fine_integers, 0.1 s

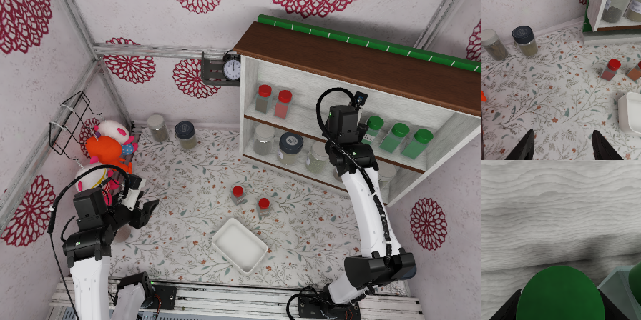R 460 -312 406, 82 -43 -38, -46 -89 0, 65. L 237 285 268, 75 -35 -56, -43 -91 -1, 57. Camera -91 -3 982, 57 2 -82, 5 -100 1
46024,-31245,40647,23419,-5719,15621,6461,23727,28513,26807,25496,-5769,13590,5698

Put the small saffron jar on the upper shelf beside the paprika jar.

45570,-31127,40895,23445,-5718,15584,6871,23723,28535,26812,25497,-5766,13577,5814
